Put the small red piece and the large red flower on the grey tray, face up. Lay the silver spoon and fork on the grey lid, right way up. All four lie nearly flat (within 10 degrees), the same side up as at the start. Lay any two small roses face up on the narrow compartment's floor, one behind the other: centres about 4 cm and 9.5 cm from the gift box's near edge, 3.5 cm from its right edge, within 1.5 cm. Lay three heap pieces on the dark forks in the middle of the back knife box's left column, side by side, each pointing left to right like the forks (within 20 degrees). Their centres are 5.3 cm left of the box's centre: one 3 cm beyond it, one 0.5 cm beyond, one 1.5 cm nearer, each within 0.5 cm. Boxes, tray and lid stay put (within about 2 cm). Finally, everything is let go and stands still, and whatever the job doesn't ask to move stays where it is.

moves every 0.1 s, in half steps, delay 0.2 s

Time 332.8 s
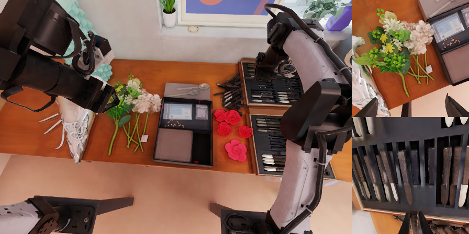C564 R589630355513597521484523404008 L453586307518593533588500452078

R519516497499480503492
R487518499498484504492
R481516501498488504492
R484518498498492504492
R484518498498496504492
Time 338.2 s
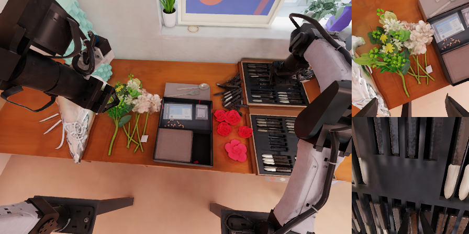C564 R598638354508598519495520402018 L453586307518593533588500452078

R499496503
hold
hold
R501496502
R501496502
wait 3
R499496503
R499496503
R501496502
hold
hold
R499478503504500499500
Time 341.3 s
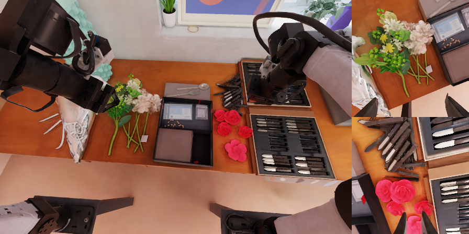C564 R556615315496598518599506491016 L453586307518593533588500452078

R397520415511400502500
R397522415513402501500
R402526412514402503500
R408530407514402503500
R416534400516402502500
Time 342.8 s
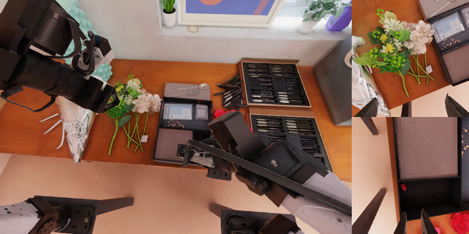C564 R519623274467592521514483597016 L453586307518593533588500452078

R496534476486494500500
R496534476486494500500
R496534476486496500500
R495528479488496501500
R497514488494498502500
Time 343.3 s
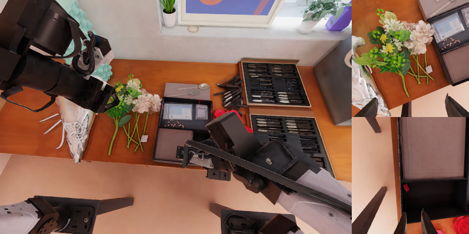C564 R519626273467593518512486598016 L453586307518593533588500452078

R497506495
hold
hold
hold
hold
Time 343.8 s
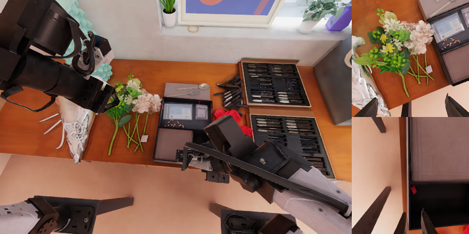C564 R518627271466593515511488599016 L453586307518593533588500452078

hold
R496502498489514502507
R491504497479528505507
R486502497475536505508
R484494501476538507500
R485484506485528506500
R485476513493520507500
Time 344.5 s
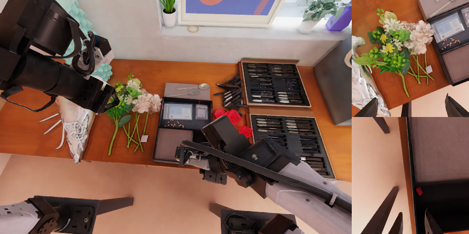C564 R518631269468594508523500597026 L453586307518593533588500452078

R486474515499512506500
R488476515502508506500
R490476514503506505500
R490476514503504505500
R492480513
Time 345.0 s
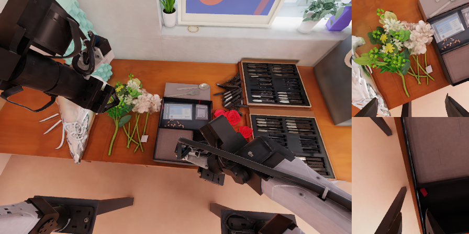C564 R517631269467594506530504595026 L453586307518593533588500452078

R496486508
R499506503496502498500
R501522502494500494500
R501534502490500492500
R501538502490500492500
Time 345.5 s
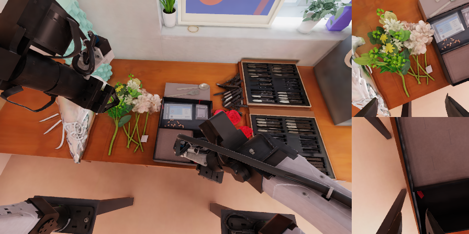C564 R516630271467594506531505595026 L453586307518593533588500452078

R499538503490500492500
R498538504490500492500
R499534503491500494500
R499530506495500496500
R499518506
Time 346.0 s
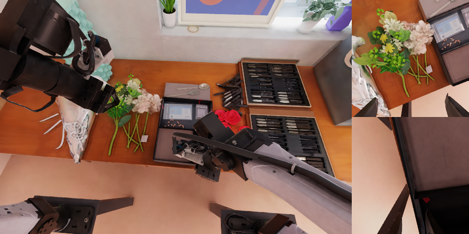C564 R517638270474596496532512594026 L453586307518593533588500452078

R499510503
R499506503
R499506503
R499506503
R499506503
R501506502
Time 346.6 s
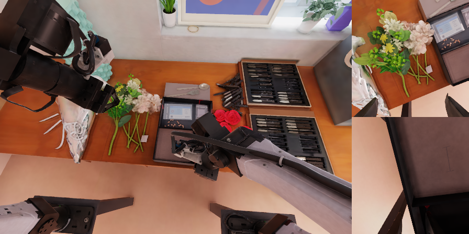C564 R516639270474596496532513594026 L453586307518593533588500452078

R502504499
R503504498
hold
R503502498
R503502498
R503502498
R503502498
R502502496
R502502496
R502502496
R503502498
R503502498
R502502496
R502502496
R502502496
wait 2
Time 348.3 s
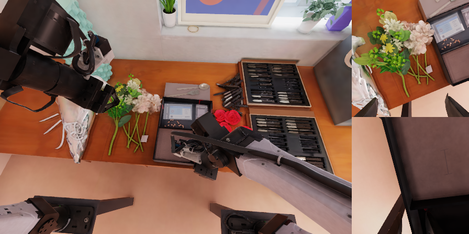C564 R516640270474596496532513594026 L453586307518593533588500452078

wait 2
R500502493
R501504487
R500502490
R495494496
R493498500
R494502502
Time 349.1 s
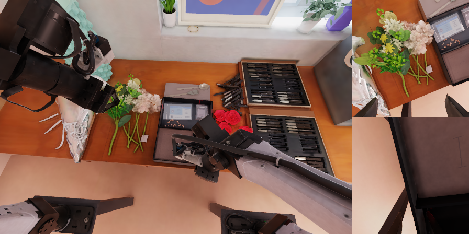C564 R517641268475597494532514594026 L453586307518593533588500452078

R496506501
R496506501
R496504501
R496504501
R496504501
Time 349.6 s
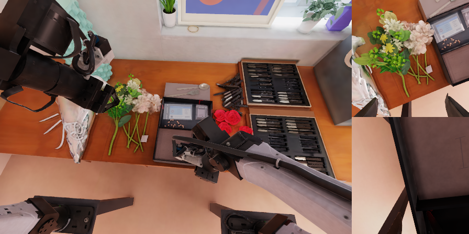C564 R517642268474596496531513594026 L453586307518593533588500452078

R496504501
R491504501
R484504501
R479504502
R477504501
R479504502
R477502501
R478502503
R481502503
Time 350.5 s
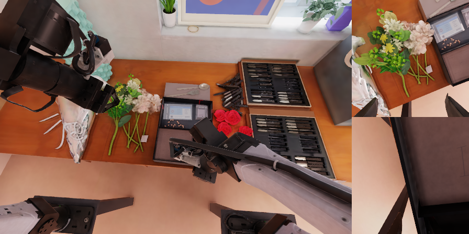C564 R515642269474597497531511594026 L453586307518593533588500452078

R484502508497502502507
R486502515497502502507
R487500521498502501512
R490500524500502500509
R492502527502502499511
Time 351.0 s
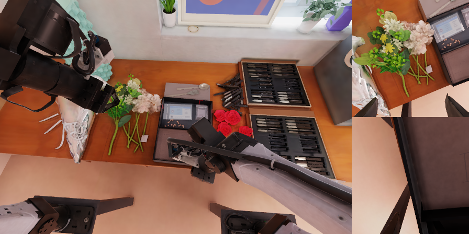C564 R514642268473596495531514594039 L453586307518593533588500452078

R496502529502502496507
R499502527
R500502524
R501500523
R501500523
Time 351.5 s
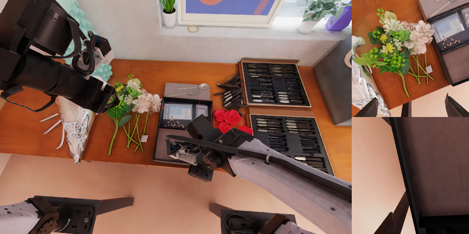C564 R513641269472596494530515594047 L453586307518593533588500452078

R501498523
R501498523
R501498523505504497500
R501496523505504497500
R501496523505504497500
R501494523505504497500
R501478523510504500500
R500460524514504503500
R499436527521504510500
R495414528527502515500
R495420525526502514500
R495436521521502510500
R496460519513502505500
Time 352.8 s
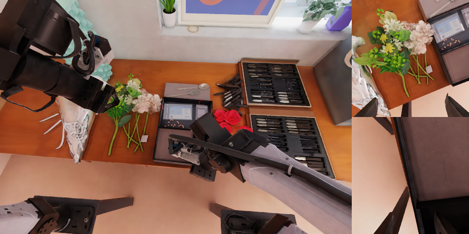C564 R513633270467595502530508595047 L453586307518593533588500452078

R496470519509502503500
R496476519508502502500
R495476521509502503500
R495474521509502503500
R495476521509502503500
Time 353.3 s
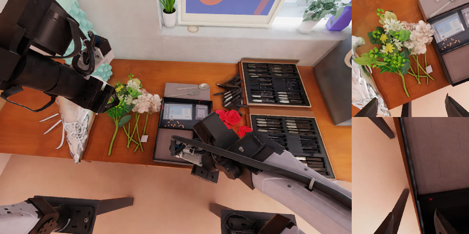C564 R513631270466594504530507595047 L453586307518593533588500452078

R495476521509502503500
R497484514506502501500
R498492508
R499498503
hold
hold
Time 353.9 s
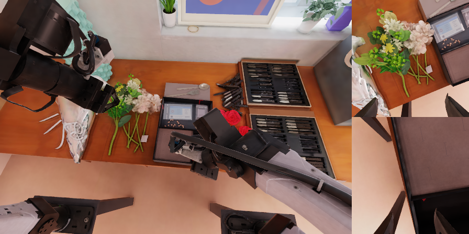C564 R512628273465593508531504595047 L453586307518593533588500452078

hold
R506500501505490497495
R512500504513478494495
R523496509524456489484
R531494513534438482486
R533498514534430479484
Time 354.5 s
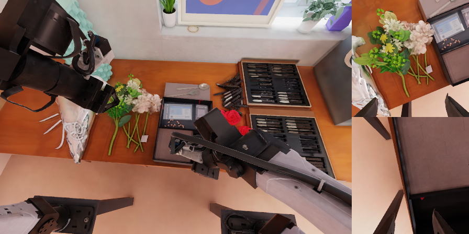C564 R514628273467594509523499597036 L453586307518593533588500452078

R532502512531430479490
R526510506522444483493
R519514504514458485500
R513514498506474491500
R508514494503486493500
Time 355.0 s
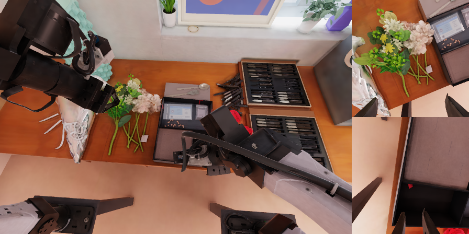C564 R519627276472595514486481597018 L453586307518593533588500452078

R506512494499492496500
R504512492498496497500
R504512492
R504512492
R504512492
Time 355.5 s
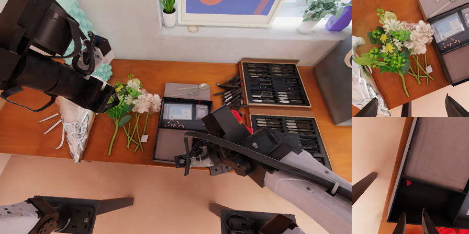C564 R519627277473595515480479596018 L453586307518593533588500452078

R504512492
R504512492
R504512492
R503510493
R501506497
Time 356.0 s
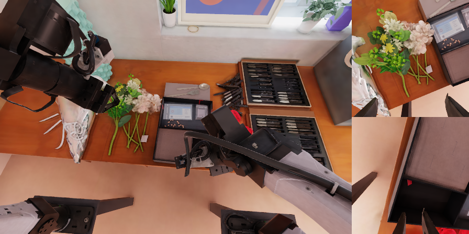C564 R520628276473595514479480596018 L453586307518593533588500452078

hold
hold
hold
hold
hold
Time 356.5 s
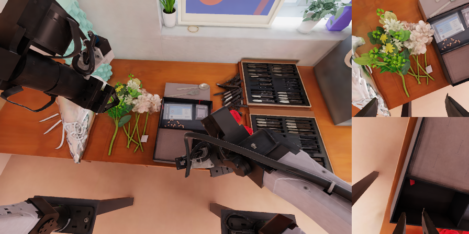C564 R520628276474596513480481596018 L453586307518593533588500452078

R492500496494512506500
R484500491490524514500
R475500488482542524505
R469496482476554533505
R464492479471560536506
R463486477470562537500
R465482480472554533500
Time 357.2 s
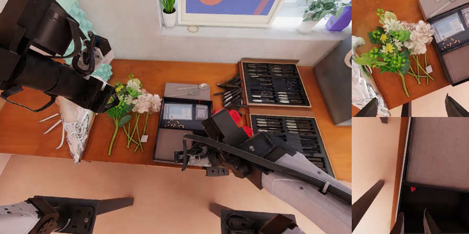C564 R517630274467594512503488599023 L453586307518593533588500452078

R470482481476542528500
R478484486485526520500
R483484490491516516500
R486484493495508511500
R487484495497504509500
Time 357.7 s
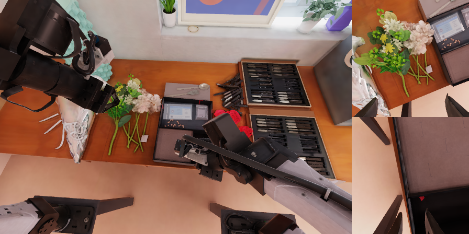C564 R514630272459591511529502596025 L453586307518593533588500452078

R487484495498502508500
R487484495500502507500
R491486497500500507500
R494490499
R496506501497500499500
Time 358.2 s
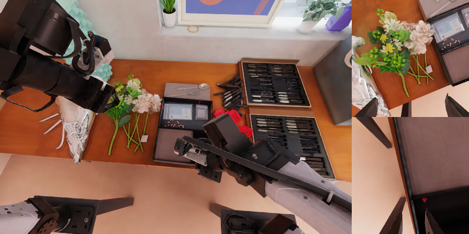C564 R513629272457590511530503595025 L453586307518593533588500452078

R498520501495500496500
R499534503491500494500
R500544500486500490500
R503548498485500488500
R503546498486500490500
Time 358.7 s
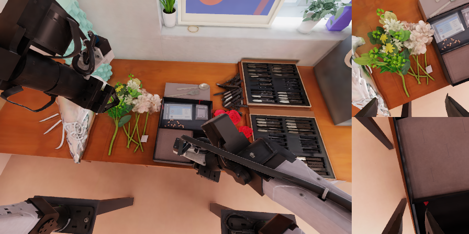C564 R513632272458590507530507595025 L453586307518593533588500452078

R502540499490500492500
R503538498490500492500
R503528498493500493500
R505520497494498494500
R503512498
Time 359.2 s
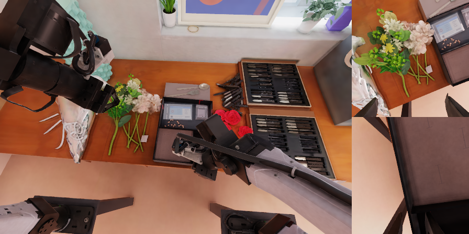C564 R513638271462592501531512594025 L453586307518593533588500452078

R502510499
R503510501
R503510501
R503508501
hold
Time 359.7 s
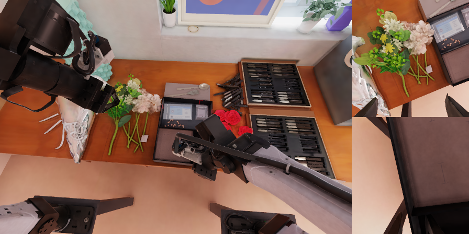C564 R513639271463593499531513594025 L453586307518593533588500452078

hold
hold
hold
hold
R492500503
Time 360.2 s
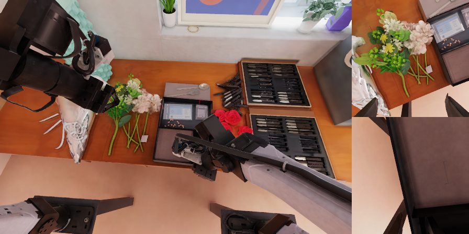C564 R513640271463593499531513594025 L453586307518593533588500452078

R485502503
R486502505
R489498505
R490500507
R491504508
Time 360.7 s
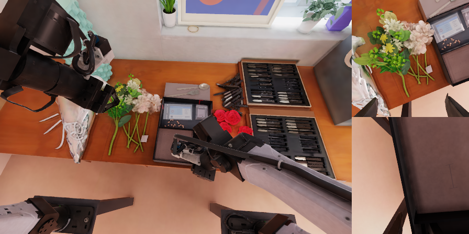C564 R512641270463593498529514595025 L453586307518593533588500452078

R493506504
R495508503
R497506502
R499506498
R501504497
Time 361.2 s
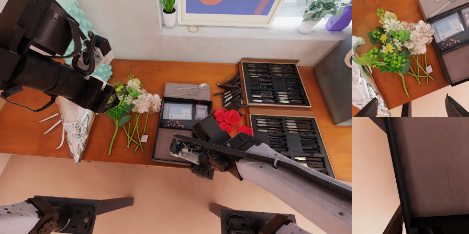C564 R511642272463593499529513595025 L453586307518593533588500452078

R501504497
R501504497
R501504497
R501504502499504498510
R503502505499504498510
R507502510501504497514
R509502513501504497510
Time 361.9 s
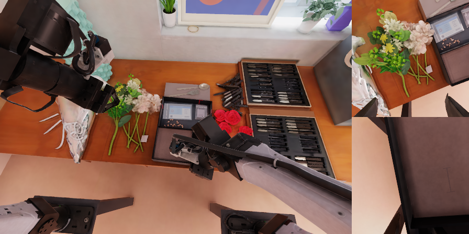C564 R511641271462592498530514595034 L453586307518593533588500452078

R510502518502504496514
R511502519504502495510
R514502524506504494512
R515502529504504492508
R516504528504504492500
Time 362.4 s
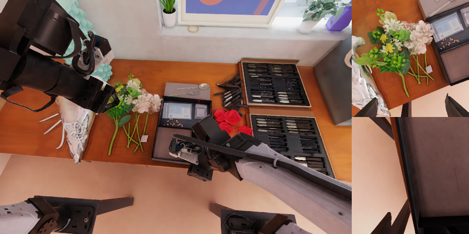C564 R510641270459591496529516594055 L453586307518593533588500452078

R517504525506504491500
R516502520506502491500
R516502520506502491500
R516500520506502491500
R514500517504502492500
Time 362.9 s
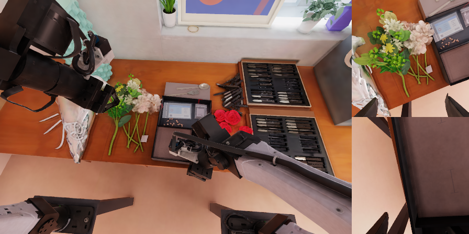C564 R510641272460591497529516594059 L453586307518593533588500452078

R510498510
R506496506
R505496504
R505494504
R503476505507500503500
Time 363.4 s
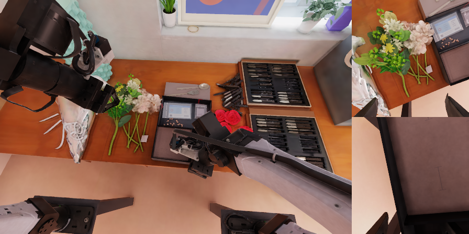C564 R511641274462593499530513594059 L453586307518593533588500452078

R502460506512500507500
R497434507518500512500
R492414506524498518500
R491422504522498519500
R489436502517498515500
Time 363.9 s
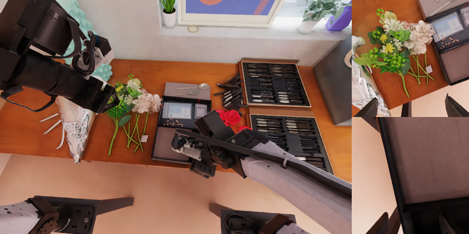C564 R513634275460592507532506595059 L453586307518593533588500452078

R492460498510498510500
R493474497506498508500
R492478498504496507500
R491478497503496508500
R492478498503496508500
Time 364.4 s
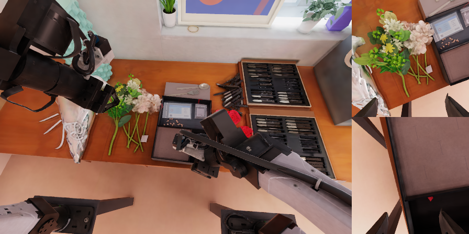C564 R513630275458590511531503595059 L453586307518593533588500452078

R492478498503498508500
R490480500503498508500
R490484500503498508500
R492490498
R493494497
R496498498
